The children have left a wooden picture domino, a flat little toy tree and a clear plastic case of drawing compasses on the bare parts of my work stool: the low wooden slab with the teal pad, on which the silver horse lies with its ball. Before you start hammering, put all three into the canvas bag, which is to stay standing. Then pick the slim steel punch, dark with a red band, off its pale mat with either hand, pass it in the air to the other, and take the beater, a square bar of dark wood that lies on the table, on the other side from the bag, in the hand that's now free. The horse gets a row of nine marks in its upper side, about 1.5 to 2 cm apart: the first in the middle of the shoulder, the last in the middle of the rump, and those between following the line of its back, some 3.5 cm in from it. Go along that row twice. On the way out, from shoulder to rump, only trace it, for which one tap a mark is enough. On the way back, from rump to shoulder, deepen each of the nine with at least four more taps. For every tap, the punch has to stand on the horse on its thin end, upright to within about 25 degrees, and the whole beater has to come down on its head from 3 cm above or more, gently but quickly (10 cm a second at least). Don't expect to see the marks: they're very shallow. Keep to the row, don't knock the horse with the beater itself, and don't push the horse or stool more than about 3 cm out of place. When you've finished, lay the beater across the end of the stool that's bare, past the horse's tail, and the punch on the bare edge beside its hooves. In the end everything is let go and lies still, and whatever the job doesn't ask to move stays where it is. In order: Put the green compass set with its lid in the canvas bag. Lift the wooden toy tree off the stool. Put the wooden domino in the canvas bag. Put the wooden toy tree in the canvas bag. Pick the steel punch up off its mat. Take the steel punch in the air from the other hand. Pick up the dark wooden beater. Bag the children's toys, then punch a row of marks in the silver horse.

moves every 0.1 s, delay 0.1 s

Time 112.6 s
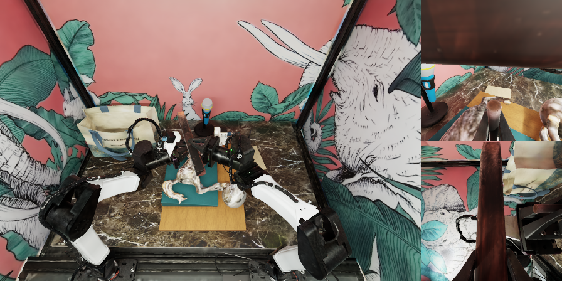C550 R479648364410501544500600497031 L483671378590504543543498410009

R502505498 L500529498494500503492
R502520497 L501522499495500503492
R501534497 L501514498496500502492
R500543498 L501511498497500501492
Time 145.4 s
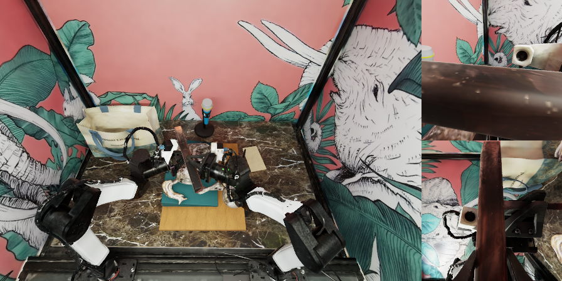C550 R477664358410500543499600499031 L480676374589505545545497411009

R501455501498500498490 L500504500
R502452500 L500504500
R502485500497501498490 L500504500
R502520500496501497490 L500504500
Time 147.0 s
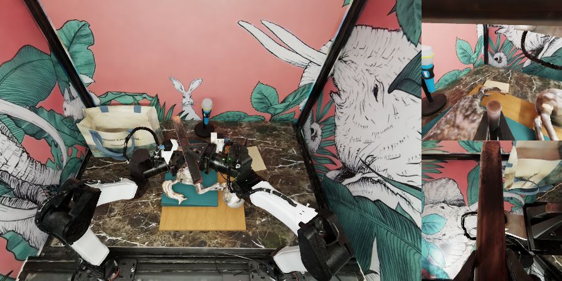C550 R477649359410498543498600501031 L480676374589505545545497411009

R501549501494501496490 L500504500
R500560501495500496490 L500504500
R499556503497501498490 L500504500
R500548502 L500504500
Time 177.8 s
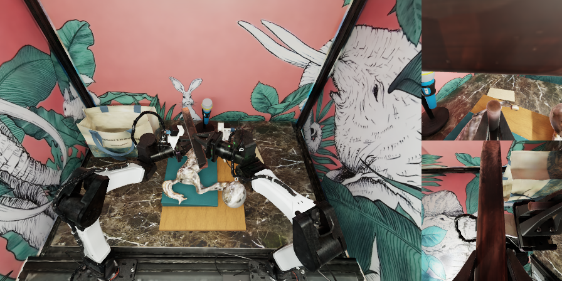C550 R483649371412503547501600496031 L486671386591504541541499409009

L500503501
L500504501
L500504501
L500504500
L500504500
L500504501
L500503501
L500503501
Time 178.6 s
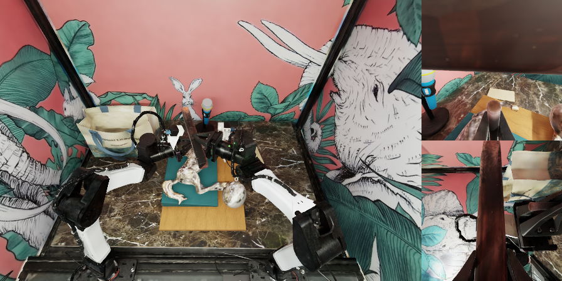C550 R483649371412503547501600496031 L486671386591504541541499409009

L500503500
R501500509 L501502509
R501500518 L501500518
R500500516 L501510518
R499499513 L499526512
R499497505 L498539505493500503492
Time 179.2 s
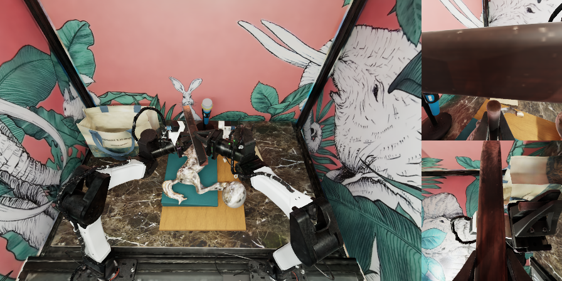C550 R483650374412503548502600496031 L487669389591503541541500409009

R498495502 L498540501491501504492
R498509502 L498529499493501503492
R498524502 L497523499495500502492
R498539502 L497521499496500502492
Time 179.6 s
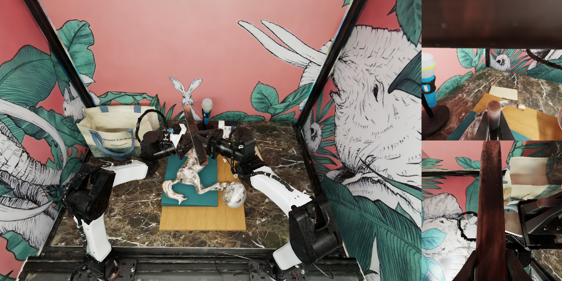C550 R483650375412502548501600497031 L487675390591506541541497409009

R499554501 L497520499496500502492
R499557501 L497517500497500501492
R500551501 L497515500
R501516500 L497511500
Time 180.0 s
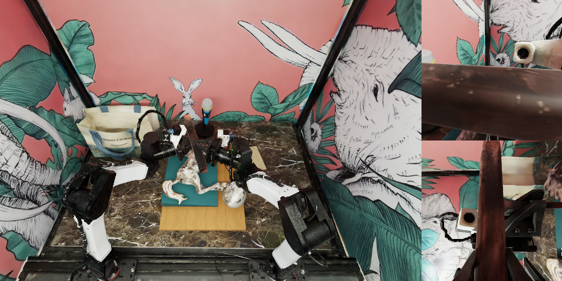C550 R483663375412502548501600497031 L487677390591507541541496409009

R501495500 L498507500
R501481500495499499490 L499507499
R501467500495499499490 L499507499
R502454498497499499490 L499507499
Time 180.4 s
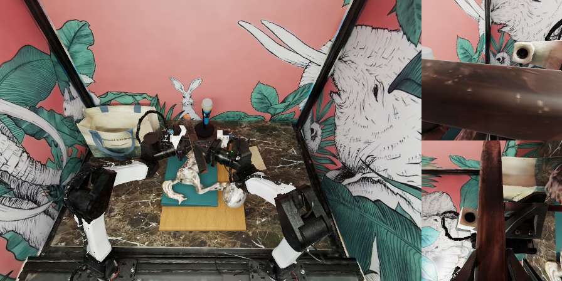C550 R483663376412501547501600499031 L486677390591507541541495409009

R502450497 L498507499
R502481496497500499490 L499507499
R502517497495500499490 L499507500
R501548498493500498490 L499507500
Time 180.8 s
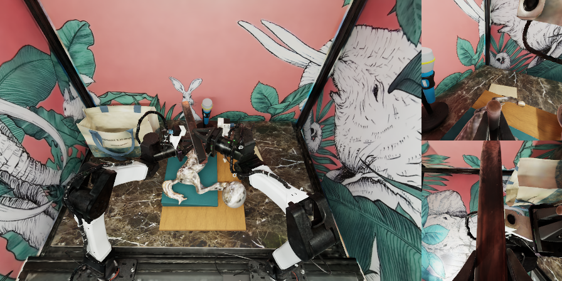C550 R483648375412498547499600503031 L486677390591507541541496409009

R501561499493499498490 L499507500
R500559501495499498490 L499507501
R500553501 L500506501
R500517501 L500506501
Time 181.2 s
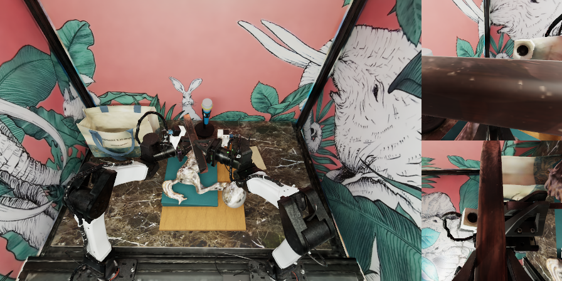C550 R483663375412502547501600498031 L486677390591506540541496409009

R501495500 L500506501
R501480500495500499490 L500506501
R501466500495500499490 L500506500
R502454499497500500490 L500506500
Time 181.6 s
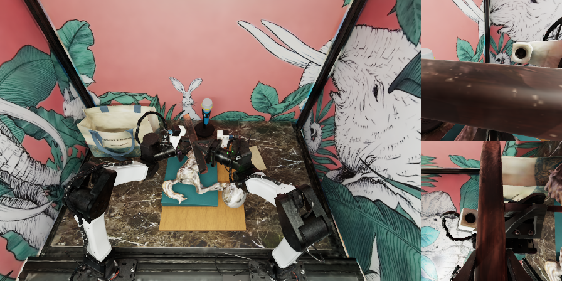C550 R483663375412501547501600499031 L486677390591506540541496409009

R502450498 L500506501
R502482497496500499490 L500506501
R501518497494500498490 L500506500
R501547498492499498490 L500506500
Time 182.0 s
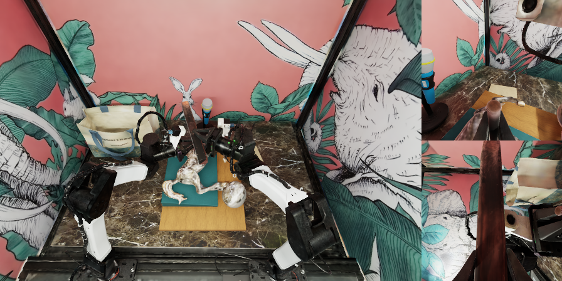C550 R483648375412498547499600503031 L486677390591506540541496409009

R500560499493499498490 L500506500
R499560501495499499490 L500506500
R500554501 L500505500
R501517500 L500504500
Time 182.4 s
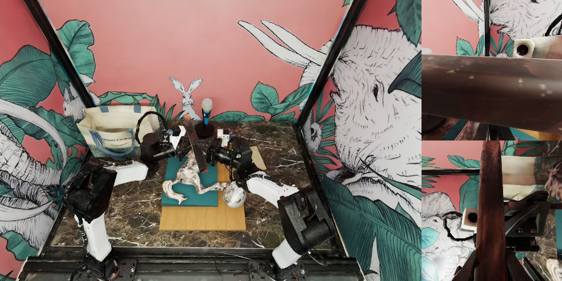C550 R483663375412502547501600498031 L486677390591506540541496409009

R501494500497500500490 L500504500
R501480500494500498490 L500504500
R501466500494500498490 L500504500
R502454498496500499490 L500504500
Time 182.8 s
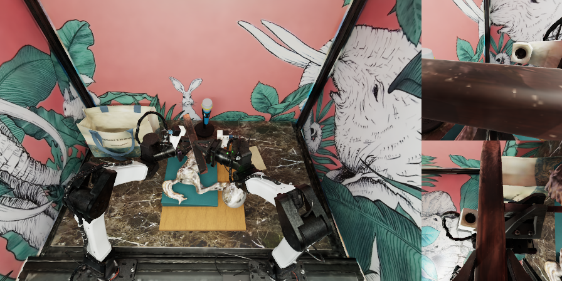C550 R483663376412501547501600499031 L486677390591506540541496409009

R502450497 L500504500
R502484497496500499490 L500504500
R501520498495500499490 L500504500
R500549499493499498490 L500504500
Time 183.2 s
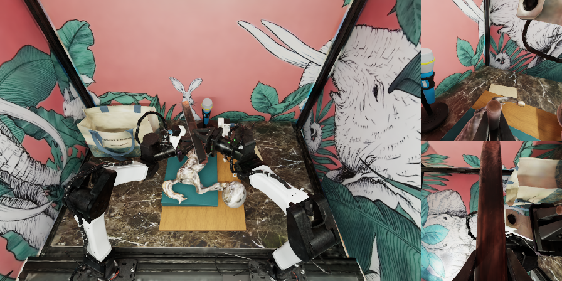C550 R483648375412498547499600503031 L486677390591506540541496409009

R500561499493499498490 L500504500
R499559501495499499490 L500504500
R500553501 L500503500
R501516500 L500504500
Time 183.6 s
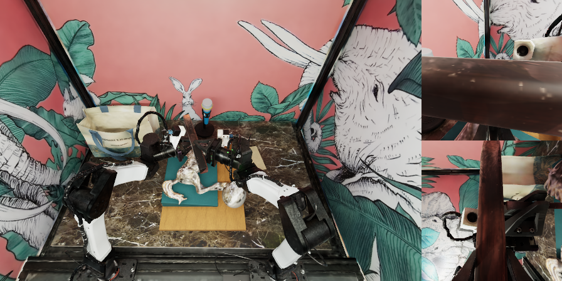C550 R483664375412502547501600498031 L486677390591506540541496409009

R501494500497500500490 L500504500
R501480500494500498490 L500504500
R501466500494500498490 L500503500
R502454499496500499490 L500503500
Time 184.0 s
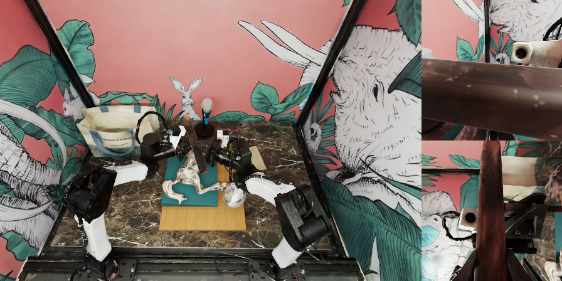C550 R483663375412501547501600499031 L486677390591506540541496409009

R502451497 L500504500
R502484497496500499490 L500503500
R501519497495500499490 L500504500
R501548498493499498490 L500503500
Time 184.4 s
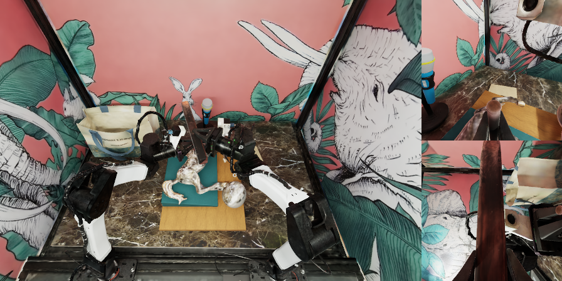C550 R483648375412498547499600503031 L486677390591506540541496409009

R500560499493499498490 L500503500
R499559501495499499490 L500503500
R500553501 L500504500
R501517501 L500504500
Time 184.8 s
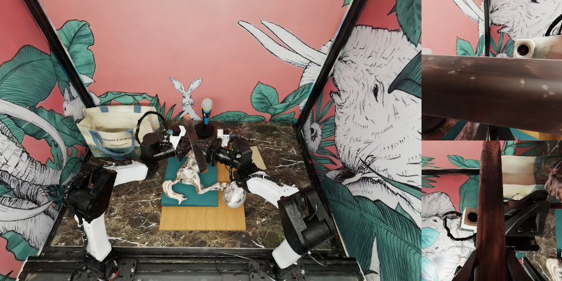C550 R483663375412502547501600498031 L486677390591506540541496409009

R501495500497500500490 L500504500
R501483500494500499490 L500503500
R501481500494500499490 L500504500
R501461499496500499490 L500489500502500500492
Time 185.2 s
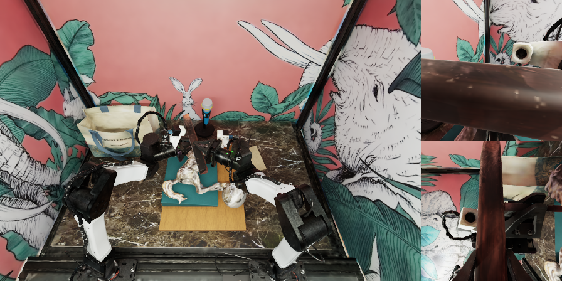C550 R483663375412501547501600499031 L486677390591506540541496409009

R501446498497500500490 L500474500504500499492
R502456498497500500490 L500474500504500499492
R502474496497500500490 L500475499505500498492
R502498496494500498490 L499475498506500498492
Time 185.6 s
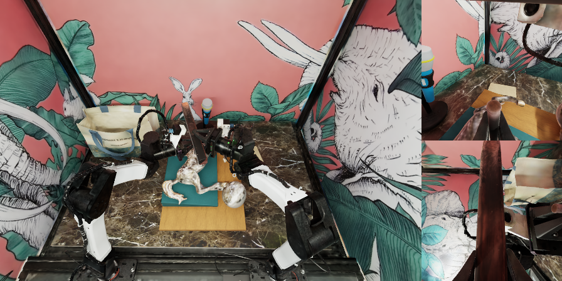C550 R483647376412498547499600503031 L486677391591508540540494409009

R500512499492499497490 L499474498507500498492
R500510500493499498490 L499474498507500498492
R500505500495500499490 L499475497507500497492
R500502500497500500490 L499475498507500497492
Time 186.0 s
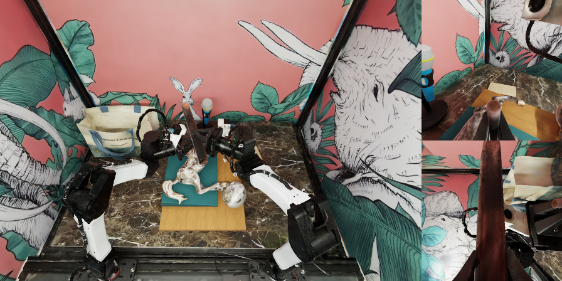C550 R483649375412501547501600499031 L486677391591509540541493409009

L500476498507500497492
R500497500 L500476498507500497492
R500496500 L500476498508500497492
R500496500 L500477499508500496492
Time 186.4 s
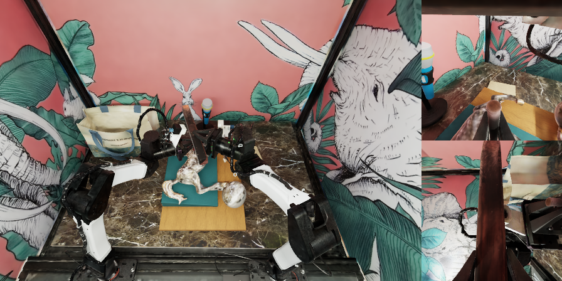C550 R483650375412503547501600496031 L486677390591511540541492409009

R500497500 L500478499508500497492
R500497500 L501483500507500497492
R500498500 L501488500505500498492
R500498500 L501493501504500498492
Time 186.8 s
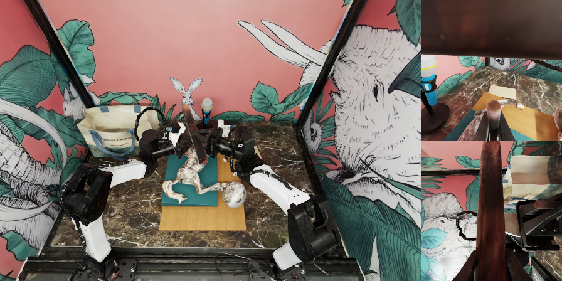C550 R483649375412503547501600496031 L486673390591507541541496409009

L501496501
hold
hold
L501502500
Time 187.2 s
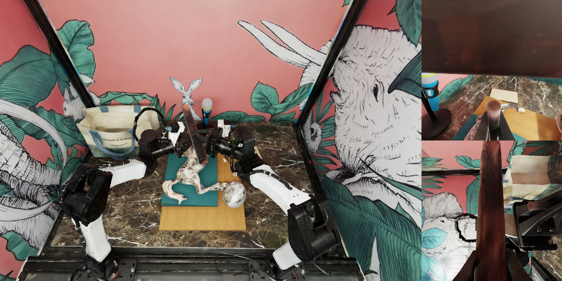C550 R483649375412503547501600496031 L486671390591504541541498409009

L500503501
L500503501
L500503501
L501503500
L501503500
L500503501
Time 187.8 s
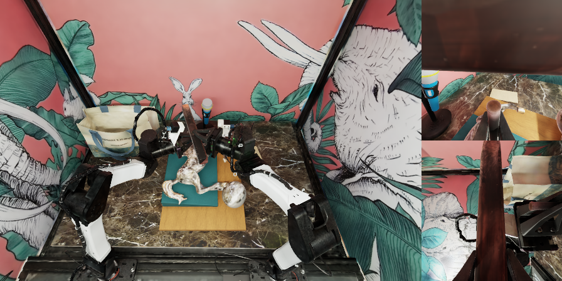C550 R483649375412502547501600496031 L486671390591504541541499409009

L500502501
L500502501
R501500509 L501501509
R501500518 L502499518
R501501517 L502510517
R500508512 L500525511497500501492
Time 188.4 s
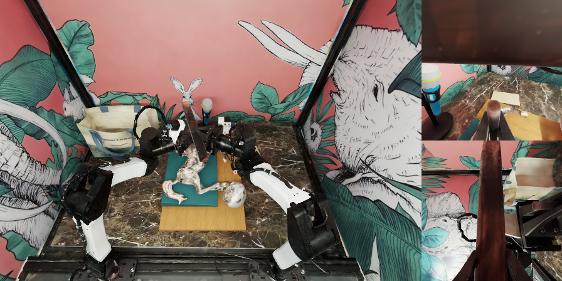C550 R483646378412500547500600499031 L487669393591502541541500409009

R498513505496499498490 L498537504493500503492
R497512503496499498490 L497539501491500504492
R498527503496499498490 L496529499492500503492
R498542503496500498490 L496522499494500503492
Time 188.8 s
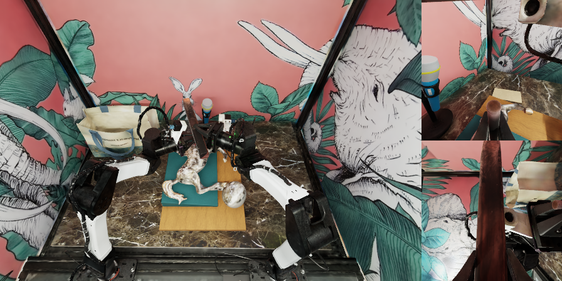C550 R484646379412500547499600499031 L487675395591505541541498409009

R499553502497500499490 L497519499495500502492
R500560500 L497518499495500502492
R500556500 L497516499496500502492
R501549499 L497514500497500501492
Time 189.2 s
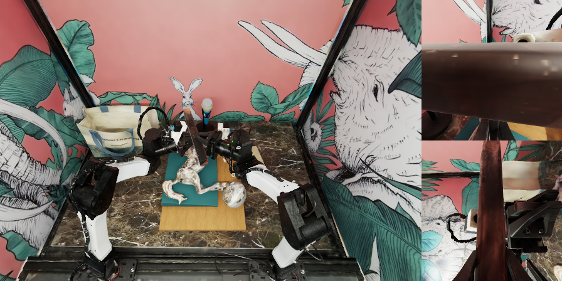C550 R483661380412503547501600495031 L487676395591506541541497409009

R501516498 L497511500
R502496498 L498507500
R502481498496500498490 L498507500
R502467498496500498490 L498507500
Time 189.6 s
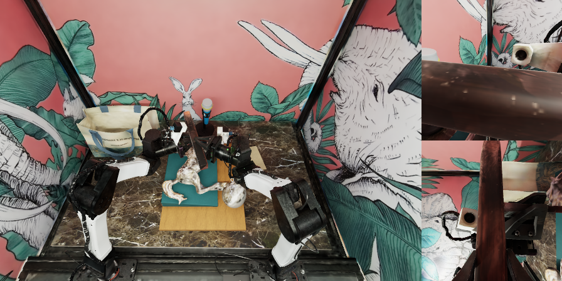C550 R483664380412500547500600499031 L487677395591507541542496409009

R502455497 L498507499
R503449495 L498507499
R503482495 L499507499
R503517495497500498490 L499507499
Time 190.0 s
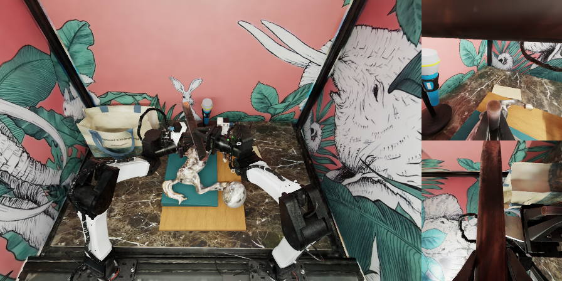C550 R483650381412499547499600500031 L487677395591506541542496409009

R502547496495500498490 L500507500
R502559497495501498490 L500507500
R501559500497501498490 L500507500
R501554500 L500507500
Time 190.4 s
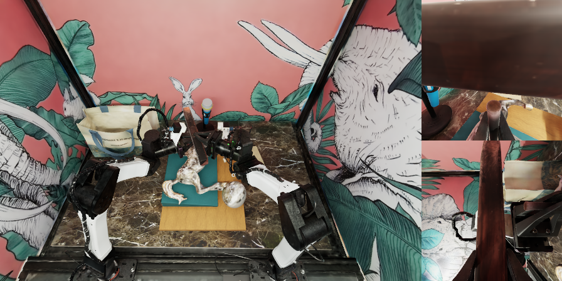C550 R483660380412502547501600496031 L486677394591506541541497409009

R501519499 L500507500
R502496498 L500506500
R501481498496500498490 L500506500
R502467498496500498490 L500506500
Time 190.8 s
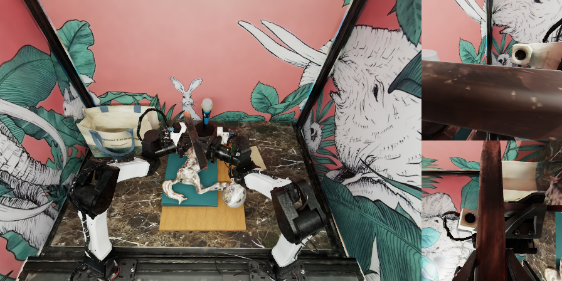C550 R483664380411501547500600499031 L486677395591506541541497409009

R502455497 L500506500
R503449495 L500506500
R503481495 L500506500
R503516496497501499490 L500506500
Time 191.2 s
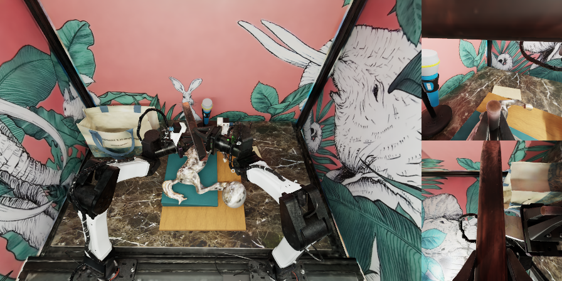C550 R483650381412500547499600500031 L486677395591506541541497409009

R502547497495501498490 L500506500
R502560498495501498490 L500506500
R501560500496500498490 L500506500
R501554500 L500506500
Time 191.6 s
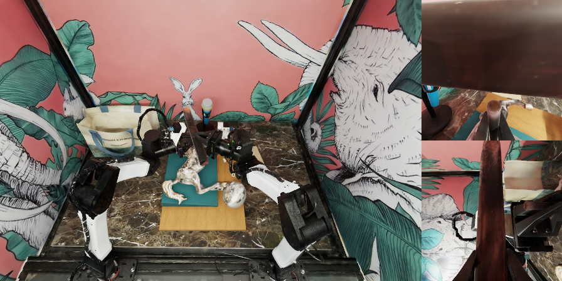C550 R483660380412502547501600496031 L486677395591506541541497409009

R501519499 L500505500
R502496498 L500504500
R502481498497501499490 L500504500
R502467498497501499490 L500504500
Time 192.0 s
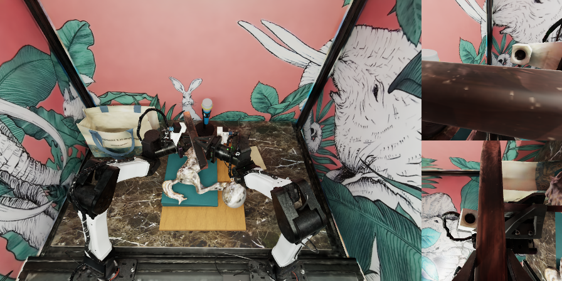C550 R483664380411501546500600498031 L486677395591506541541496409009

R503454497 L500504500
R503448496 L500504500
R503479495 L500504500
R503515496496501499490 L500504500
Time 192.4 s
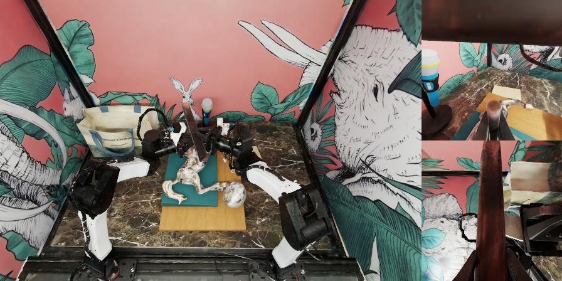C550 R483650381411499546499600500031 L486677395591506541541496409009

R502546497494500498490 L500504500
R501560498494500497490 L500504500
R501560500496500498490 L500504500
R501556500 L500504500
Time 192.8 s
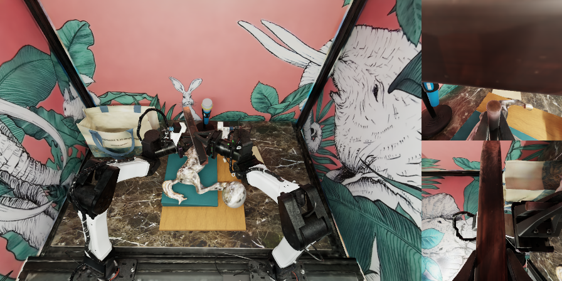C550 R483659380411502546501600497031 L486677395591506541541496409009

R502520499 L500504500
R502495498 L500504500
R502481498496501499490 L500504500
R502467498496501499490 L500504500
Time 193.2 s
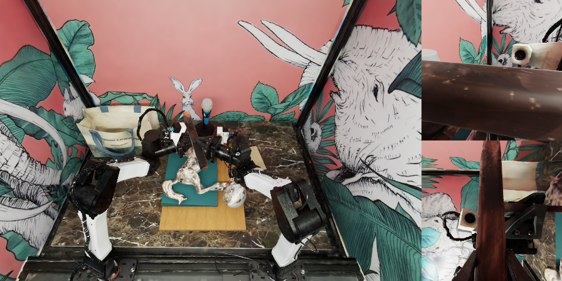C550 R483664380411501546500600499031 L486677395591506541541496409009

R503454497 L500504500
R503448496 L500503500
R503480495 L500504500
R503516496496501498490 L500504500
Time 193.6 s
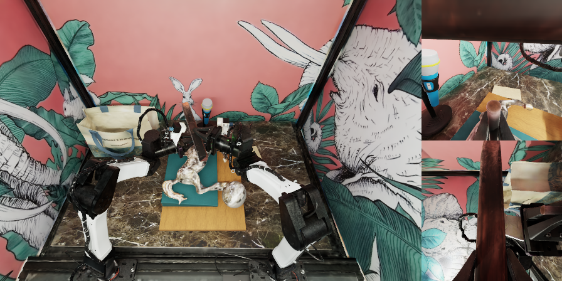C550 R483650381411499546499600500031 L486677395591506541541496409009

R502547497494501497490 L500504500
R501560498494500497490 L500504500
R501560499497500498490 L500504500
R501556500 L500504500
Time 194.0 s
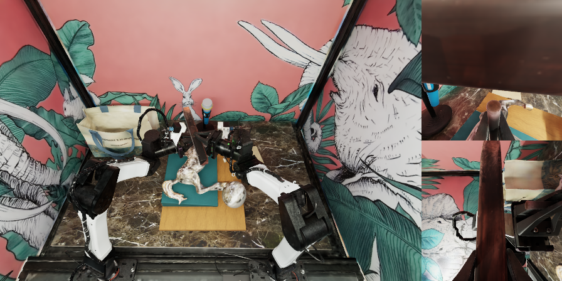C550 R483659380411503546501600496031 L486677395591506541541496409009

R502520499 L500504500
R502496499 L500503500
R502484499496501499490 L500504500
R502482499496501499490 L500504500
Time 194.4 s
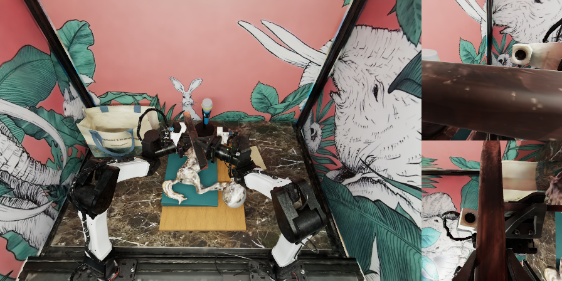C550 R483664380411501546500600499031 L486677395591506541541496409009

R503462497 L500489500501500500492
R503445496 L500474500503500499492
R503453496 L500474500503500499492
R503470495 L500475499504500499492
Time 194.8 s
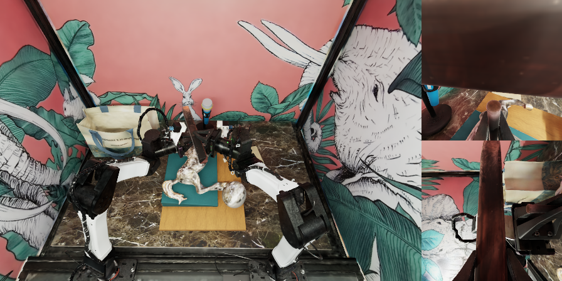C550 R482653381411501546500600498031 L487677395591507541541495409009

R503496495496501498490 L500475498505500499492
R501511497494501497490 L500475498506500498492
R501510498495500498490 L500475498506501498492
R501506498497500499490 L500475498506501498492
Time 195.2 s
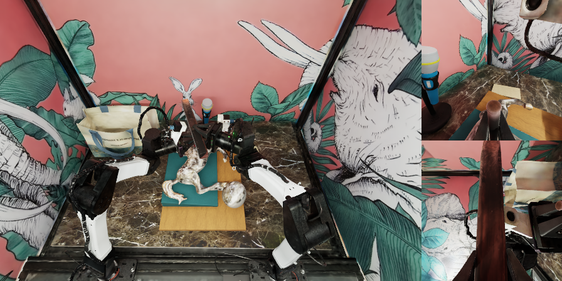C550 R483648380411501546500600498031 L486677395591508541541494409009

R501503498 L500475498506501498492
R501502498 L500475498506501497492
R501501498 L500476499507501497492
R501500498 L501476500508501497492
